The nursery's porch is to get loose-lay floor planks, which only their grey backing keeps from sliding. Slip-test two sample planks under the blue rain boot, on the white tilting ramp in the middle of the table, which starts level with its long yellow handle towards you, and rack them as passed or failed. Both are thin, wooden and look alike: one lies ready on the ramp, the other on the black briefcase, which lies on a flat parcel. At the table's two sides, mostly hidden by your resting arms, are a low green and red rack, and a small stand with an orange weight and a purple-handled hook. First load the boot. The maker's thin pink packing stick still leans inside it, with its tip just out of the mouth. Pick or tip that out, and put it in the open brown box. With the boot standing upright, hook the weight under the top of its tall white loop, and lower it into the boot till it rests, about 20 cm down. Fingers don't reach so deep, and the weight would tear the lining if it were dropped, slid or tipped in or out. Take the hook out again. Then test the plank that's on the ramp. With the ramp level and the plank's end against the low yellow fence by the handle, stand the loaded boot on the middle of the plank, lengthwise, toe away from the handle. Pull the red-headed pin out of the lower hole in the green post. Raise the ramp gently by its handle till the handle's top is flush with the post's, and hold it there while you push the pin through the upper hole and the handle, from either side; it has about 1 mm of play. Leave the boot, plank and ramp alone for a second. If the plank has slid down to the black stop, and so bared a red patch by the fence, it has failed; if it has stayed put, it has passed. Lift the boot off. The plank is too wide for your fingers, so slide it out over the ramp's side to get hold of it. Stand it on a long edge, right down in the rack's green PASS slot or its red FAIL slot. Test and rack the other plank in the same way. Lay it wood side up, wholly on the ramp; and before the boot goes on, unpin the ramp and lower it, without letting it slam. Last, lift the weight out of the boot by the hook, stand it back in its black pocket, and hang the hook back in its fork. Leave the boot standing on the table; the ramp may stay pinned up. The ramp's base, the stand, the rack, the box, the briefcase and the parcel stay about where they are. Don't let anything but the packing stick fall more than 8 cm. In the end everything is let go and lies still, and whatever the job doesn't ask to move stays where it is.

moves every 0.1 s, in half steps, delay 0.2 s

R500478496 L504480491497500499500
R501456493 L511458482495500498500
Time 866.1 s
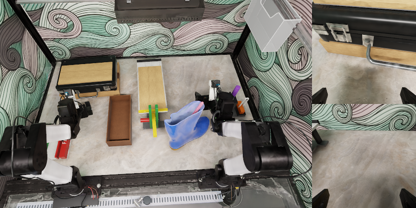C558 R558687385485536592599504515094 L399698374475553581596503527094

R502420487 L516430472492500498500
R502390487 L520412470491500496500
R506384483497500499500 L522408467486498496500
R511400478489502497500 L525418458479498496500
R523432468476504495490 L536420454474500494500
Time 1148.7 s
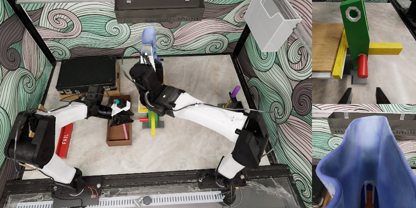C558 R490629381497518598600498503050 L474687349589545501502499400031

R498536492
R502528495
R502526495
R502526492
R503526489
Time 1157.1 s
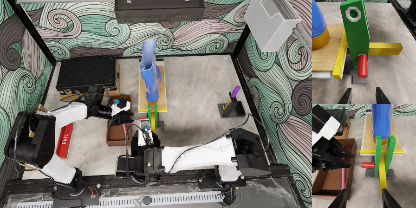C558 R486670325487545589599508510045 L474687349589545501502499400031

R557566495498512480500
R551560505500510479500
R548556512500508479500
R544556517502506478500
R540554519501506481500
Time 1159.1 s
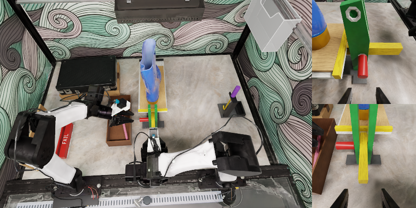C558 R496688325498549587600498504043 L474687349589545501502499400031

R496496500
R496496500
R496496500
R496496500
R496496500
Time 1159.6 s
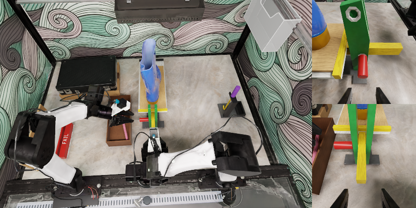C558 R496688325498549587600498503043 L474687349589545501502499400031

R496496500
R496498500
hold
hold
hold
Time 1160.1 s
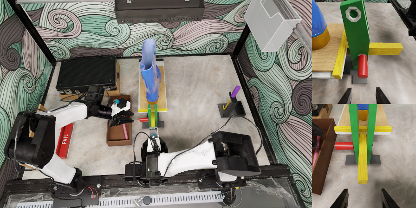C558 R496687325498549587600499503043 L474687349589545501502499400031

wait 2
R499508519 L516510500
R496516537 L533518502
R496524553 L538524502
R495532556 L535532496
R490524535 L518534495490496503500
R485522531500494500500 L510534494490496503500
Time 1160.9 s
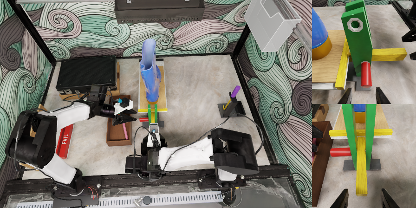C558 R496690333501548588600499499043 L478686350590543502501503400031

R485524527500492500500 L511532491490496503500
R490526524499494498500 L512532489490498503500
R494522515496494498500 L514534488490498503500
R493514504497494499500 L515534489491500505500
R495510498497494499500 L516536488491500505500
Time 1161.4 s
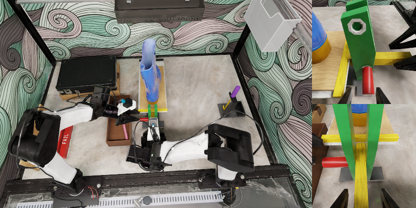C558 R495693339501547588600498500043 L480687351590543504503503400031

R498510497 L517538490491500505500
R500512496 L517534493493498504500
R502512496 L517534493493498504500
R501510497 L511532491493498504500
R499506498498498501460 L511534491493498504500
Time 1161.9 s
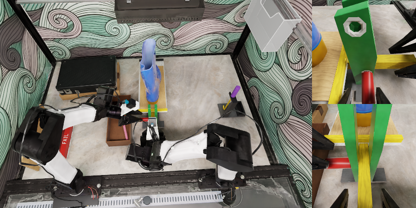C558 R495693339500547588600498501043 L483689351590543503502502400031

R497502499498498501460 L511534491491498505500
R499500498498500501478 L510534490491498505500
R502500499500500500484 L506530490493498504500
R502500499500500500484 L501528490493498504500
R502500499500500500484 L501528490493500504500
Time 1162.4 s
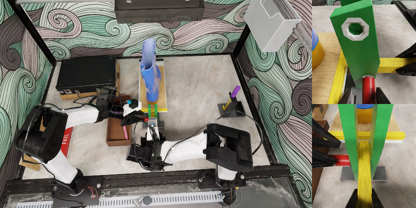C558 R495694339499548588600498502016 L486690351590543503503502400031

L501526490493500504500
L501526490493500504500
L500524491495500503500
L501516493
L500508496
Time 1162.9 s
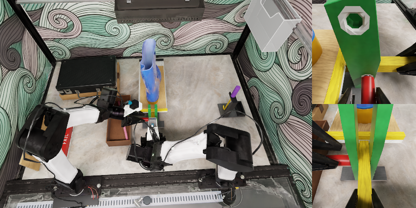C558 R495694339499548588600498502016 L486692351590544503503500400031

hold
hold
hold
L499500498498500501469
L499500498498500501469
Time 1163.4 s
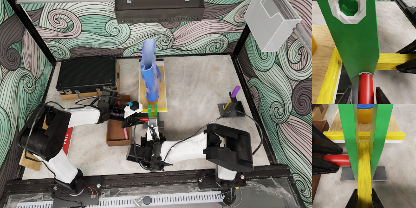C558 R495694339499548588600498502016 L486693350590544502503499400031

L500498500500500500484
L499500503501498502484
L499500503501498502484
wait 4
L484500500
L469500499
L455500498
L447500496
L442500496
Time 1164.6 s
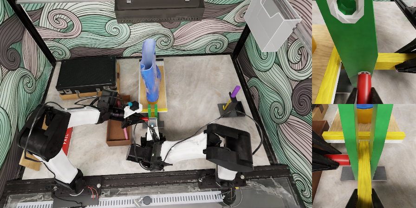C558 R495694339499548588600498502016 L484693350590545502503499400018

L442500496
L442500496
L444500495
L460478498
L480454497503506498490
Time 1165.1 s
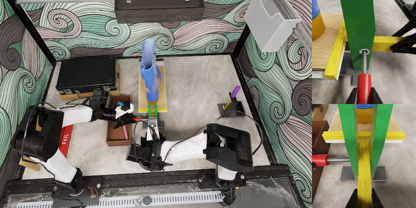C558 R495694339499548588600498502016 L474695350589546503505498400018

R500490500497500499490 L497430502504508495490
R500480500493500499490 L500414509506506494490
R500470500491500500490 L498414505503504494490
R498460501488500500490 L498418501502504495490
R498452501488498500490 L498420501500504496490
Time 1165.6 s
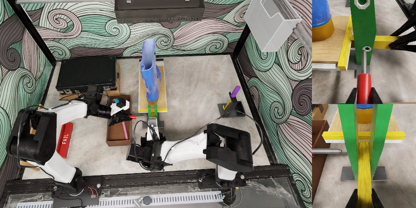C558 R495694339499549587600499502016 L471688351588547503504498400018

R498444501488498500490 L498420501
R499442503488498500490 L503430501502502495490
R499440503490498499490 L505442497502502495490
R498440504490498499490 L511458496499502494490
R498440505490498499490 L515466498499502494490
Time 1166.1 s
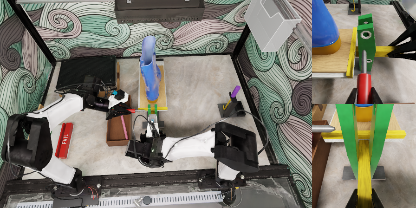C558 R495689339499555584600499502016 L472676353588548503504499400018

R498440505490498499490 L515470498501502493490
R499438507490498499490 L512470500502502492490
R499438507490498499490 L508470502505502493490
R500436509490498499490 L506470503505502493490
R502438508490498499490 L506470503507504492490
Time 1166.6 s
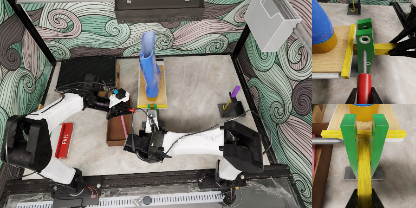C558 R494684339499561580600499502016 L473676352587549502504496400018

R505438509492498498490 L506470503507504492490
R505440509492498498490 L505470502507504492490
R506442510495498498490 L506476499505504493490
R506444510495496498490 L505484497501504493490
R506448510 L502492496
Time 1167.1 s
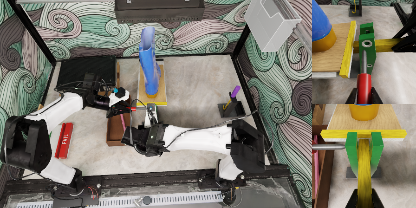C558 R494678339500565576600499501016 L473674353588548503504499400018

R506448510497496499490 L502498496
R506446510497498499490 L501504497
R506448510 L499506498
R505452509 L499506498
R507458508 L497506499
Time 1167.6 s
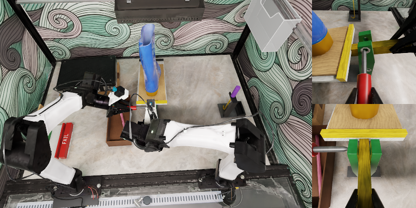C558 R494675340500569572600499501016 L474671353589545502503499400018

R505462509 L498506501
R505462509 L498506501
R505460509 L498504501
R504464507 L499504503
R506472506506498499490 L501504502
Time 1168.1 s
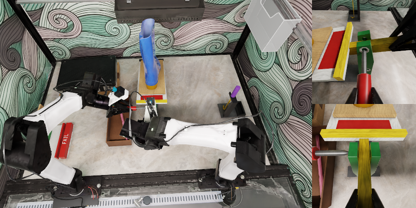C558 R494673340500571571600499501016 L473672352589545502503499400018

R506476506506498499490
R503480505509498500490
R503482505508500498490
R505484504508500498490
R506484506508500498490
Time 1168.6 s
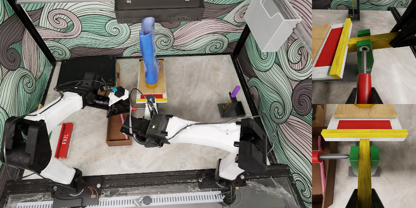C558 R494672341499571570600500502016 L473672352589545501502498400018

R506486506508500498490
R506488506508500498490
R503488505506502499490
R503490505506502499490
R503492505506502499490
R503492505506502499490
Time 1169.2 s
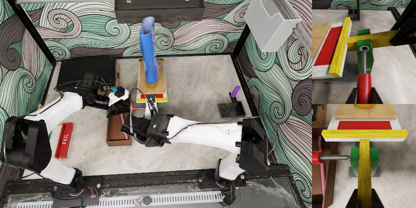C558 R494671341498571571600500503016 L473672352589545502502498400018

R503494505506502499490
R502494503
R502494503
R502496503
R502496503
R502494503
R503494505
R502494503
R502494503
R502494503
R502496503
R502496503
R502496503
R502498503
R502498503
R502498503
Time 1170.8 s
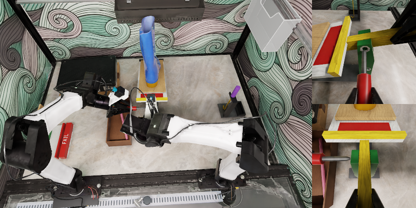C558 R494670341499570572600500502016 L474672353589545502503499400018

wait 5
L495502498
L488504495
L488504495
L496504493
L503504494
L503504494
L502504495
L500504496
L500504496
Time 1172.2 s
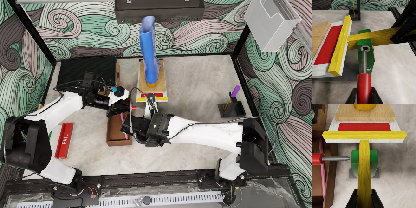C558 R494670341499570572600500502016 L473672353589545502503499400018

L500504496
L499506494
L499506494
L499504494
L500504496
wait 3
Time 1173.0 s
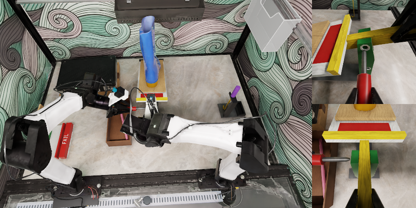C558 R494670341499570572600500502016 L473673352589545502503499400018

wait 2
L503496498
L505496497
L508494498
L508494498
L509492500
L509494500
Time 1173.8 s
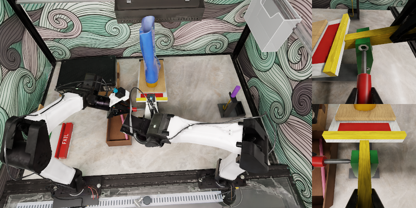C558 R494670341499570572600500502016 L474673352589546501502498400018

L510494501
L512496500
L513496499
L518496499
L515498498
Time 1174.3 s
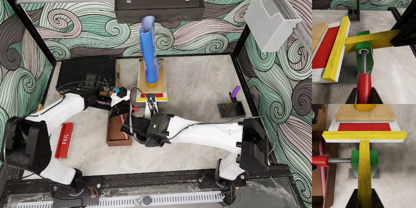C558 R494670341499570572600500502016 L476672352589545502503499400018

L516498500
L516500500
L518500499
L519500501
L521500500
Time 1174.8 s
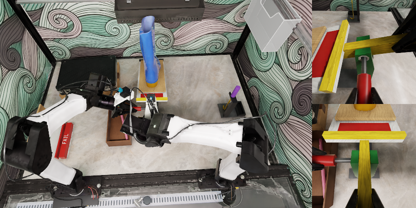C558 R494670341499570572600500502016 L479672352589545502503499400018

L525500500
L526500501
L525502500
L523502501
L525502500
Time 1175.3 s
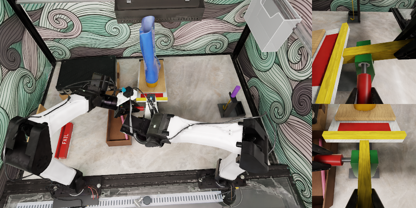C558 R494670341499570572600499502016 L482672352589546503503499400018

L526502501
L526502501
L524502502
L524502502
L517502502
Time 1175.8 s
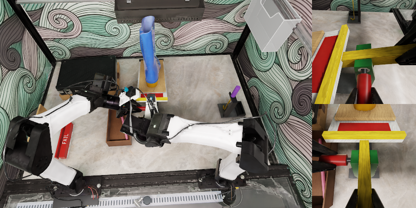C558 R494670341499570572600499502016 L484672352588546503504498400018

L512502500
L510502501
L510502501
L508502502
L508502502
R501498502502500499526 L508502502501502497516
R501498502502500499526 L508502502501502497516
R500502500498500501522 L507500501501502497514
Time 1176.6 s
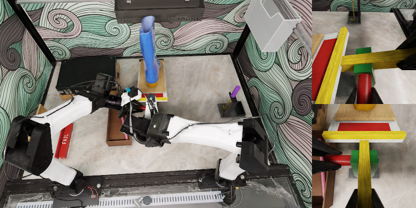C558 R494669341499569572600499502018 L485672352588546503504499400018

R491526484482496505500
R487536477476494507500 L497496502
R487538477474494508500 L496498500
R487538477476494507500 L496498500
R487536477476492507500
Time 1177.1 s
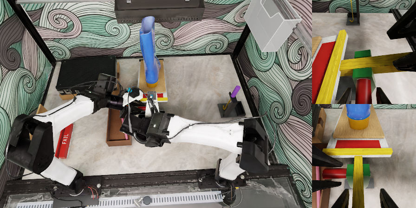C558 R496665345504561579600495499041 L487672352589546502503499400032

R487534477478494506500
R489530481481494506500
R490504471485496506500 L486494499
R493482460489496504500 L471486498
R497450454495498503500 L455478498
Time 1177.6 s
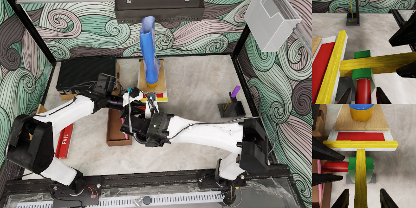C558 R495668342501567575600497501041 L487672352589545502502499400032

R495422450 L447468496
R501434465502500503500 L462466494504504500500
R511432491507502501514 L471464493506506499500
R520430514514504497514 L477468492506506499500
R516412528520502498507 L474472494504504500500
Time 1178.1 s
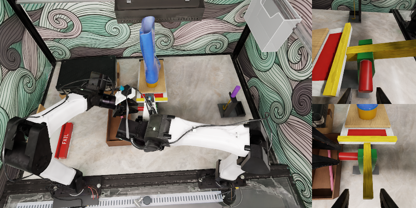C558 R493659335498568573600500503047 L479670352589546502504496400032

R508404543522502499512 L479474496506502499500
R508406555523500496512 L488476495506504499500
R506406563523500496507 L495478496506504499500
R497418568521498493510 L498480497506502499500
R487426574518498495510 L498480501506502499500
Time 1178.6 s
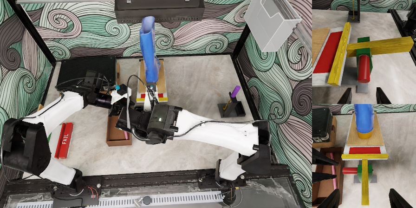C558 R495644342498561579600501502066 L476669352589546501503496400032

R476434580516498496505 L498482501507502501500
R472446585513496495508 L498484501506502499500
R471454587512496493508 L498488501
R473454586511494496505 L497496499
R474454584511494496507
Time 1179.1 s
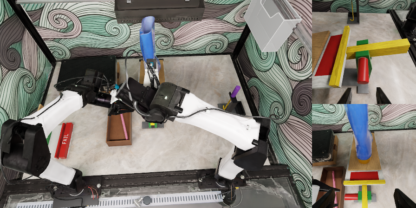C558 R494631357500554584600501500082 L476667352589545501502498400032

R476458576510492497507
R476464567508492498500
R476472555508490498500
R476480543506492499500
R477484536506492499500
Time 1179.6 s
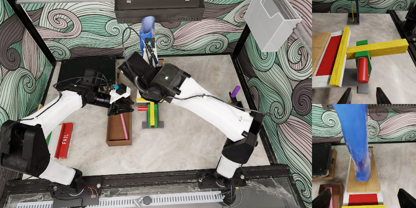C558 R494624370501550587600499500088 L476667352589545501502499400032

R478482533505492502500
R479484532505494502500
R481484531505494504500
R480486530505494504505
R480488530504496502500
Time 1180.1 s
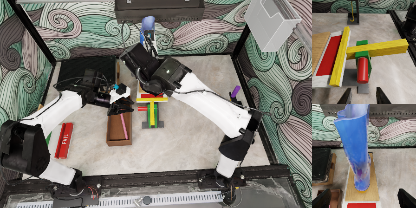C558 R494622375500548588600497501088 L476667352589545501502499400032

R480486530505496502500
R479490523504496502500
R480494518504496502500
R480496514504496502500
R480496514504496502500
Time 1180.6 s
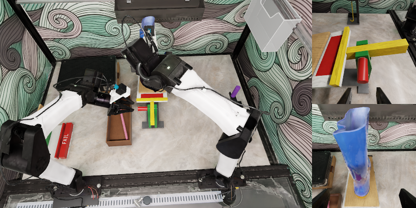C558 R495620378500547588600497501092 L476667352589545501502499400032

R480496514502496503500
R480496514502496503500
R484496512
R491498508
R495498503
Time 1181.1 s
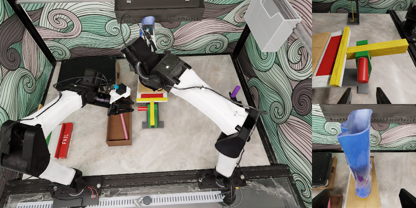C558 R493620379499546589600497503092 L476667352589545501502499400032

hold
hold
hold
hold
hold
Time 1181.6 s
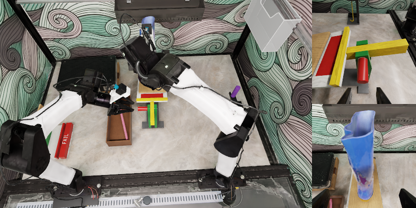C558 R492619379498546589600498503092 L476667352589545501502499400032

hold
R499504519
R496506537500502500500
R493508557
R492512567500504500500
R493512564
R493512561
R495512556
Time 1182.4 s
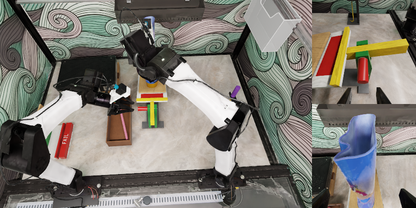C558 R491621390501546589600499500092 L476667352589545501502499400032

R495510556
R494510554
R495510551
R494508533
R494504515
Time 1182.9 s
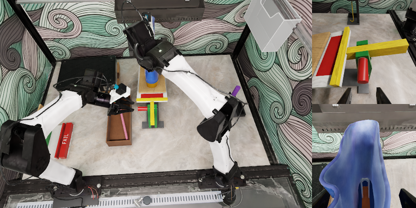C558 R491624401501546589600499499092 L476667352589545501502499400032

R495498503
R496498500
R496498500500498500460
R497502499499498498460
R498504501499500498460
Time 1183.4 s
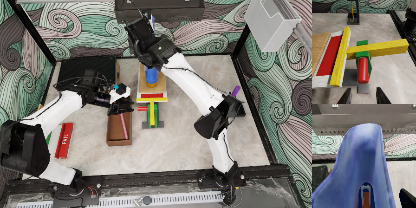C558 R491624404500546589600499501075 L476667352589545501502499400032

R501506502499500498460
R501506502499500498460
R500508500500500500460
R500506500500500500460
R500488496504500500490
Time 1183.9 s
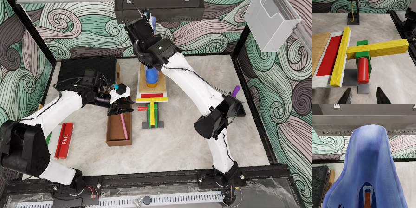C558 R491623404500545589600498501050 L476667352589545501502499400032

R503468489509500500490
R505444484516502500490
R509420479523502501490
R515394482535502501490
R522368483544504500490
R533348481548506503490
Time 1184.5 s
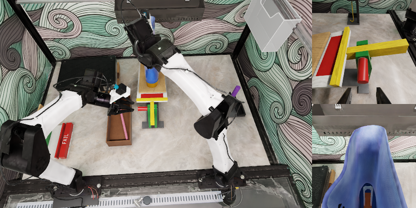C558 R490623404499544590600498503050 L476667352589545501502499400032

R539350483544508505490
R546352483542512509490
R552354482541514511490
R554354481540514514490
R553352479539514517490
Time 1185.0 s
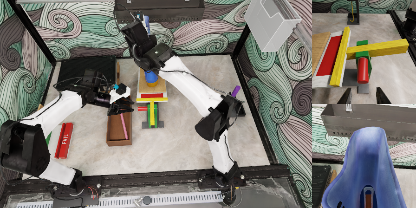C558 R486623404495540591599492508050 L476667352589545501502499400032

R553352479538516515490
R551356480538516518490
R546360481536514523490
R541350484541510527490
R528372489536508528490
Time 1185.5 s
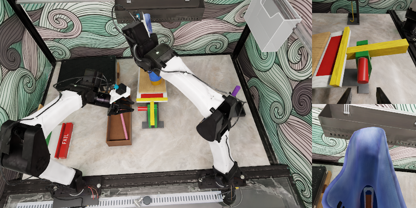C558 R489620404499537593599486507050 L476667352589545501502499400032

R512410498527504524490
R497454506517502518490
R484486512509498511490
R479492512507496512490
R477492513507496512490
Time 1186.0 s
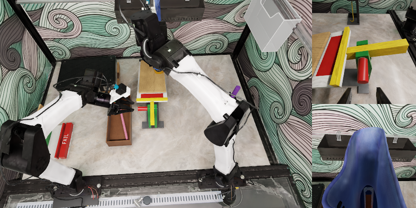C558 R495603401502523597600492499050 L476667352589545501502499400032

R479494512507496512490
R479494512506496510490
R481500511503496510490
R483506510501496506490
R483510507
